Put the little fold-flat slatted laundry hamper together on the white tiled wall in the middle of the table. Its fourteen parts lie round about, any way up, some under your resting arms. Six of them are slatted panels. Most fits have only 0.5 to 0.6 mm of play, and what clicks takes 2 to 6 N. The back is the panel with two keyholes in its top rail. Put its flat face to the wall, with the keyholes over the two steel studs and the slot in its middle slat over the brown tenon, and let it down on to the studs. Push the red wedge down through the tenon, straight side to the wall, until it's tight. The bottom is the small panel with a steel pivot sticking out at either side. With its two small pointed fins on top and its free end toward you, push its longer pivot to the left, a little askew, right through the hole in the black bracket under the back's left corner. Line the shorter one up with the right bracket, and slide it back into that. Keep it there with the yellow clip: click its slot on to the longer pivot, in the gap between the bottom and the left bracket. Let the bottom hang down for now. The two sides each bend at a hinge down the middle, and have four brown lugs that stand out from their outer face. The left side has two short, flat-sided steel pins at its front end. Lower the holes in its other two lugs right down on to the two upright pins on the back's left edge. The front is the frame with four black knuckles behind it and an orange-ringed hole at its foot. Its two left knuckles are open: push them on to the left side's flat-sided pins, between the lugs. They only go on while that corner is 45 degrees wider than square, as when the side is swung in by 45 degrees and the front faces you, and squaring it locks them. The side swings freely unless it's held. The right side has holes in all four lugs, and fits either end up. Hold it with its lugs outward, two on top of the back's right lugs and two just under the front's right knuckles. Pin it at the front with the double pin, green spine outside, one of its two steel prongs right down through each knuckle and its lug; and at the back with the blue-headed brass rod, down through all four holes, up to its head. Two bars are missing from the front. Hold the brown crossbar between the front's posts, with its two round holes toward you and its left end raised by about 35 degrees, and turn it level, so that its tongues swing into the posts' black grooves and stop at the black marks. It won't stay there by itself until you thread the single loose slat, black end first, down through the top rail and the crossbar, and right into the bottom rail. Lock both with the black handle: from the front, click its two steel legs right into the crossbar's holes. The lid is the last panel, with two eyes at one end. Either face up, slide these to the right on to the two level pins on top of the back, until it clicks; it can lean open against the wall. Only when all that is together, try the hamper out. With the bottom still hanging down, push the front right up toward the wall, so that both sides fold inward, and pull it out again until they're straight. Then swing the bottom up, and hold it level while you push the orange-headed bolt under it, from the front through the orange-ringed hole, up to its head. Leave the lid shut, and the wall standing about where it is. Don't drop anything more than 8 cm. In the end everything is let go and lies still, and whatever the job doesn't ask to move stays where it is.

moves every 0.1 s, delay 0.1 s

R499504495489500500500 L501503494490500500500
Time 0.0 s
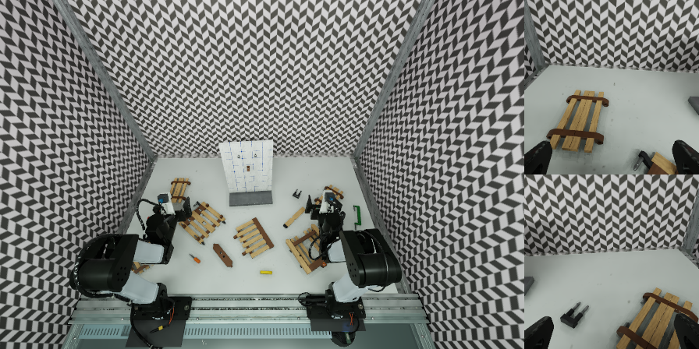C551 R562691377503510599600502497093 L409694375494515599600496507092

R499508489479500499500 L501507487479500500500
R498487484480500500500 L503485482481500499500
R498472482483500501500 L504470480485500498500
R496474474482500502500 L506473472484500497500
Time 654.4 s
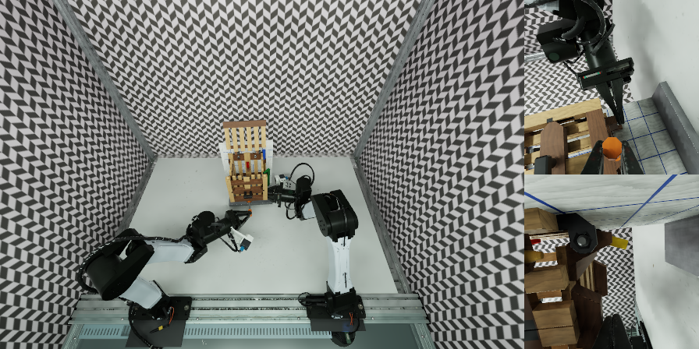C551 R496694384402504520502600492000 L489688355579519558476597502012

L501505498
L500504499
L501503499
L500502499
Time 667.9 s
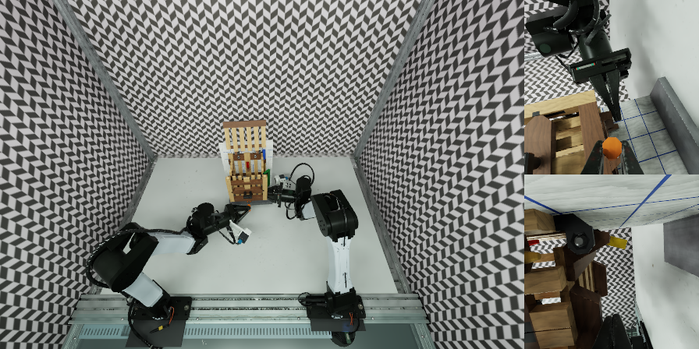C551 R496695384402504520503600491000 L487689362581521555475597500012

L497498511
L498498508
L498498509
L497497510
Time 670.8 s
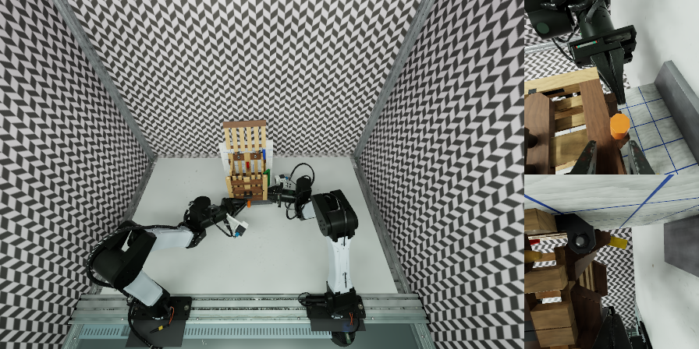C551 R498695384402504520502600492000 L480685367578519559476597501023

R523508493 L493508472496507501500
R520507492 L500516471494509502500
R519508491496500499500 L501518471494509502500
R518508492496500499500 L503515471494510502500
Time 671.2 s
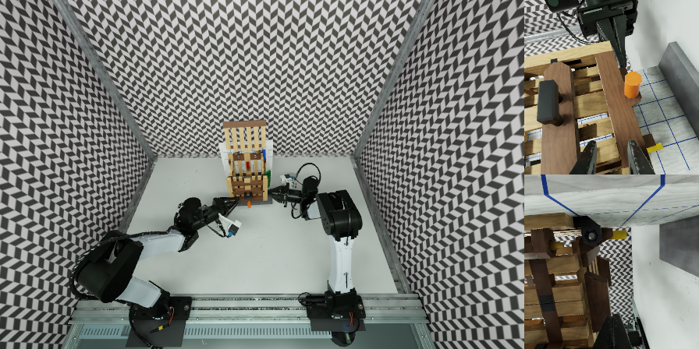C551 R504694384402503520502600495000 L475683366576518562476597502023

R515508493496500499500 L505513472494510501500
R512508493496500499500 L507514473494510501500
R512509493495500499500 L509516474494510501500
R512509493495501499500 L510517474494511502500
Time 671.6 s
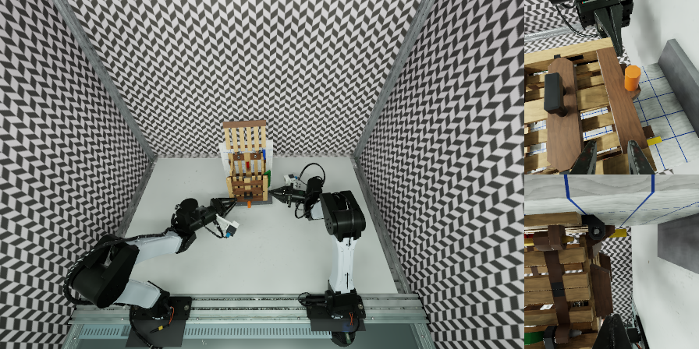C551 R507694383402503520502600495000 L474682365576517562476597503023

R513509494495501499500 L510516475494511501500
R511509494495501499500 L510516475494510501500
R508509494495500499500 L510513478495509501500
R505510494494500499500 L508507485497507500500
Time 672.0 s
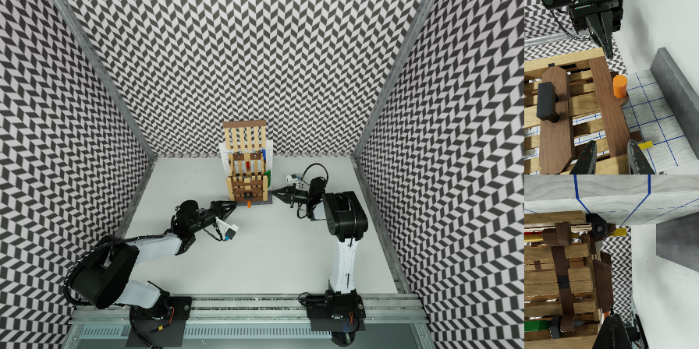C551 R510694383402503521502600496000 L474686362578521558474597499023

R504510495494500499500 L507502491499505500500
R504511495494501499500 L504501495
R504511495493501500500 L502501497
R503509496494501500500
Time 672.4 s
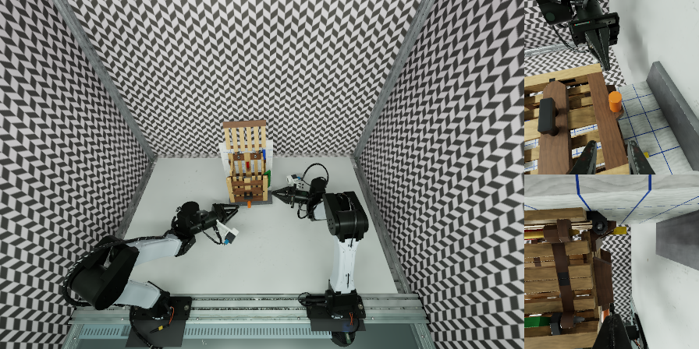C551 R510695382402504520503600495000 L476686359581521554475597500023

R502506499495500500500
R501504500496500500500
R501503500
hold
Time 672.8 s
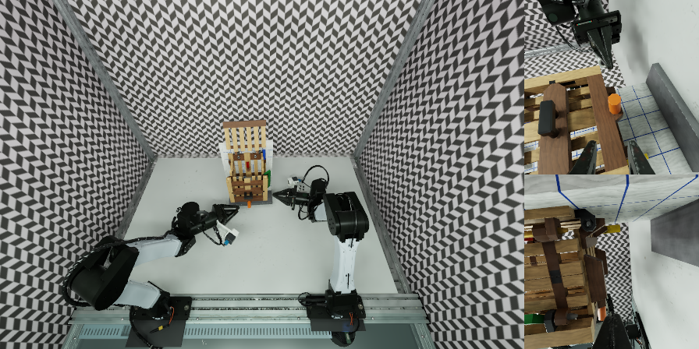C551 R511696381402505521503600491000 L476686359581521554475597500023

hold
hold
hold
hold
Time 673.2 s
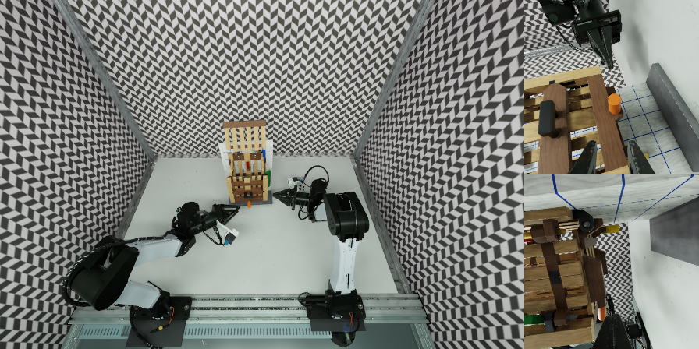C551 R511696381402505520503600491000 L476686359581521554475597500023

hold
L499499501500499500477
L499499501500499500477
L499500501500499500492
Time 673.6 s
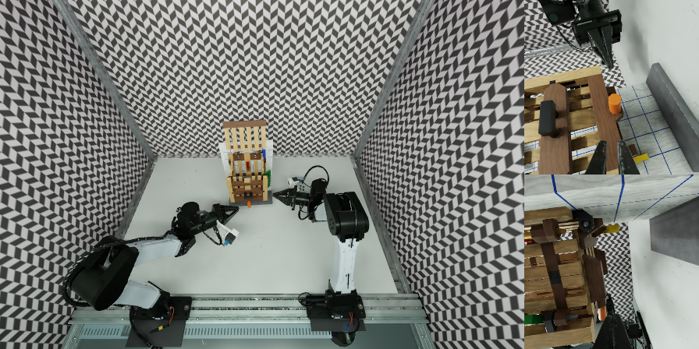C551 R511696381402505520503600490000 L476686359581521554475597500000

hold
hold
hold
L506503501
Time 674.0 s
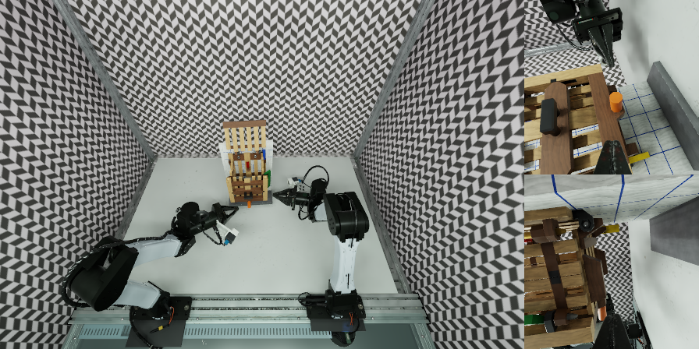C551 R511696381402505520503600490000 L476686359581521555475597500000

L513505501
L518507502
L519507505
L513501508
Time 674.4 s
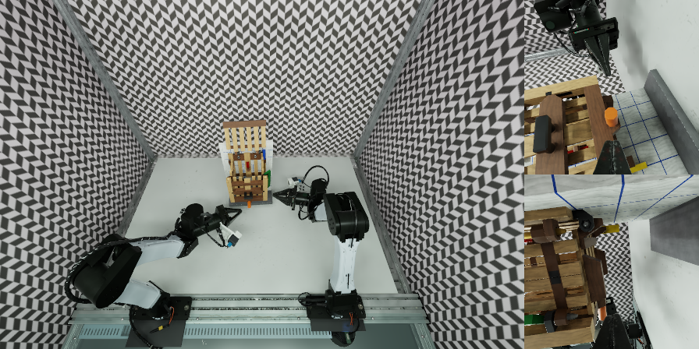C551 R511696381402505520503600490000 L480690357581524553472596499000

L512495510502498497500
L512492511502498496500
L513494510502499497500
L511494509501499497500
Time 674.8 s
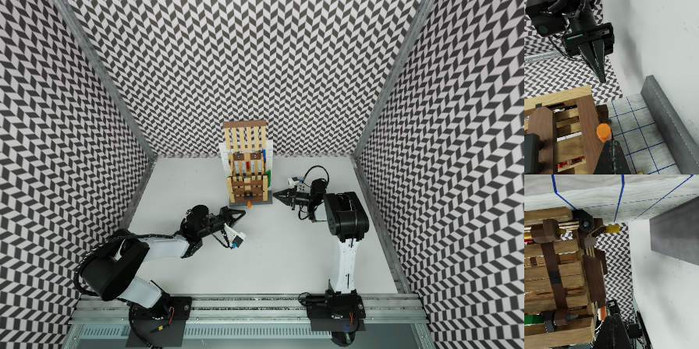C551 R511696381402505520503600490000 L484691358581524553472596498000

L510494509502499497500
L510494508502499497500
L512496508501499497500
L511495508501499497500
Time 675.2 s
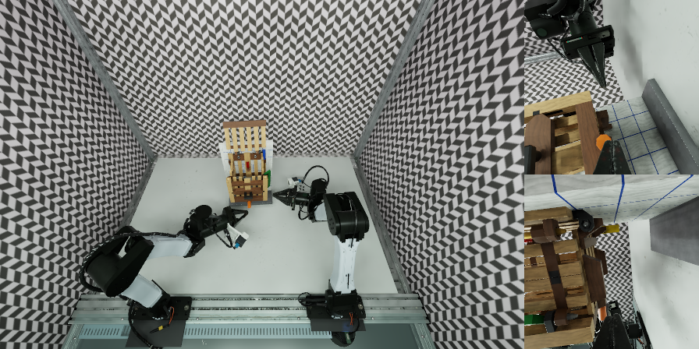C551 R511696381402505520503600490000 L486692358581524553472596499000

L509494508501499497500
L506493508501499497500
L504493508501499497500
L504494507501499497500
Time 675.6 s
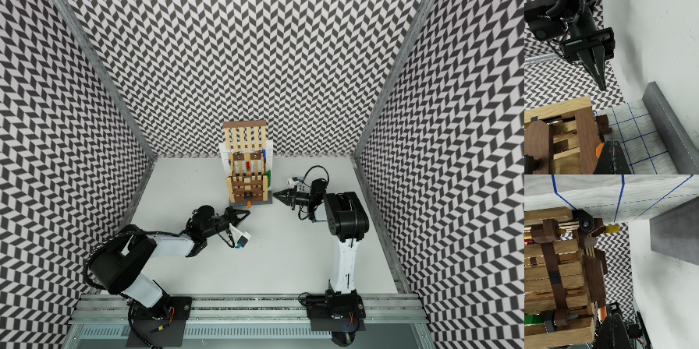C551 R511696381402505520503600490000 L487692358581524554472596499000

L504494507501499497500
L504494507501499497500
L503495506
L502496503
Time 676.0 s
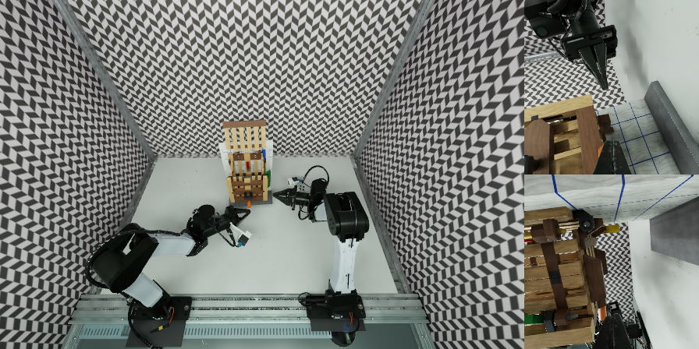C551 R511696381402505520503600491000 L488691360581522554474597499000

L501498501
hold
hold
hold
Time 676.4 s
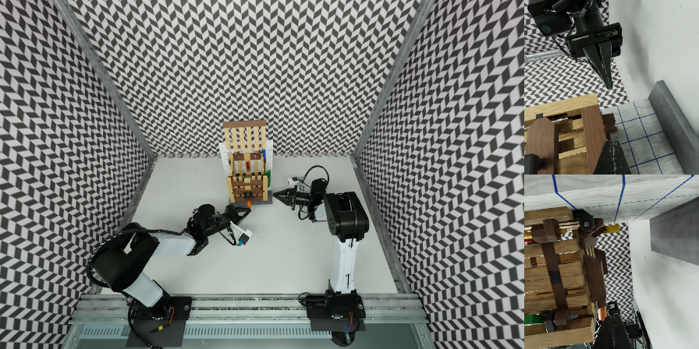C551 R511696381402505520503600491000 L488690360581521555475597499000

hold
L499500503
L497500505501499501500
L497499507
L496500507501498501500
L496500508
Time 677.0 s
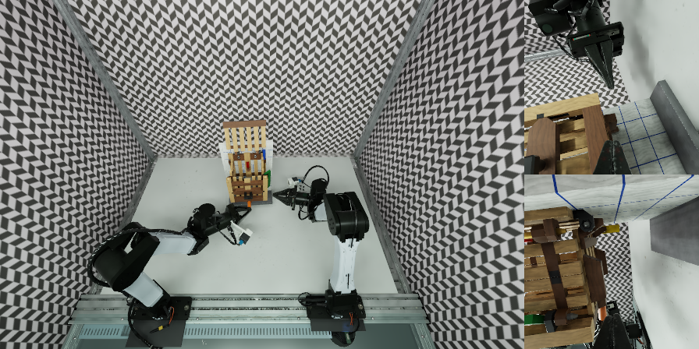C551 R511696381402505520503600491000 L489689361581520555476597500000

L495502507
L495501506
L495501506
L494501506
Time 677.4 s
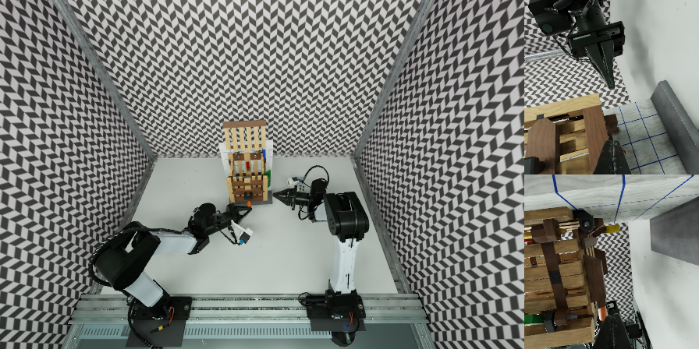C551 R511696381402505520503600491000 L489690361581520555476597500000

L494501506
L494501506
L495501505
L496501505
L496501505
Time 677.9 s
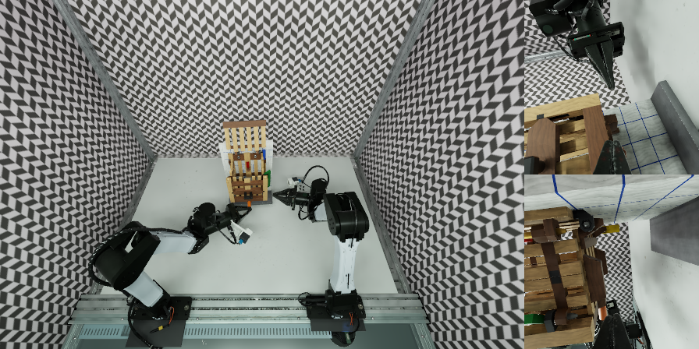C551 R511696381402505520503600491000 L489690361582521554475597500000

L496501505
L496500504
L497500504
L497500504
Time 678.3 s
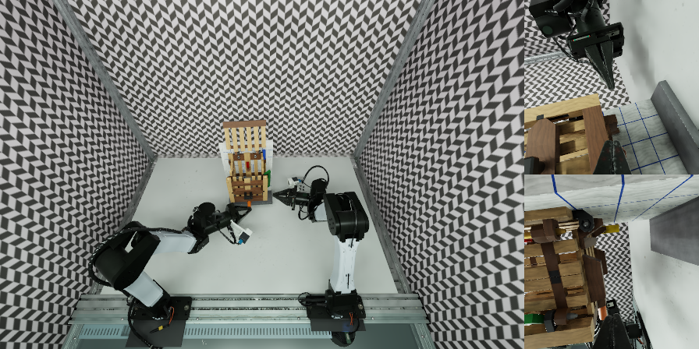C551 R511696381402505520503600491000 L488690361582521554475597501000

L497500504
L497500504
L497500504
L497500504
L497500504
L497500503
L498500503
L498500503
L498500503
L498500503
L498500503
L498500503
L498500503
L499500499
L500500495500499500500
L501501493
L501501490499500500500
L501501487
L502502484
L502502483
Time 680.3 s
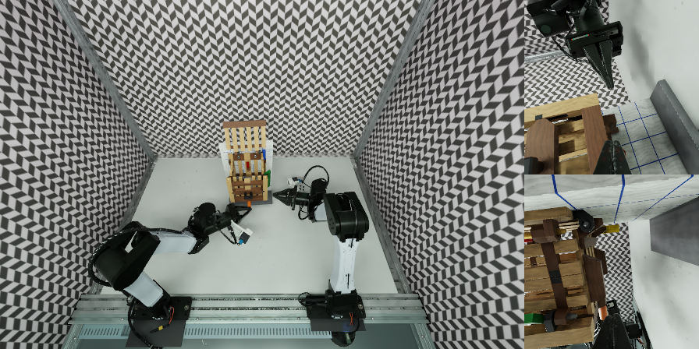C551 R511696381402505520503600491000 L488690361581521555474597500000

L503501483499503499500
L504501484498504499500
L505500484498505499500
L505499483499505499500
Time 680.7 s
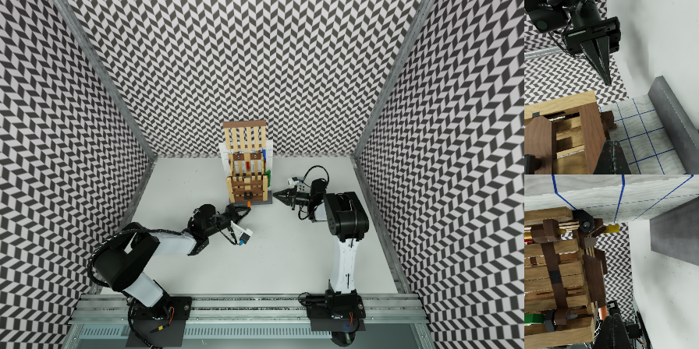C551 R511696381402505520503600491000 L488690361579522557474596500000

L505500483498505499500
L506500484498505499500
L509499485499507498500
L510500486499508499500
